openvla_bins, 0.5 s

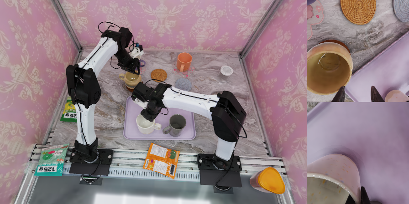R -16 62 819, -15 36 92, 59 -71 38, 8. L -96 -161 874, 36 42 83, 79 33 -51, 35. Camera 841, 0 -49 -87

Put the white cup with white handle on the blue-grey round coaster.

128 125 124 128 129 128 0 128 128 128 128 128 128 94
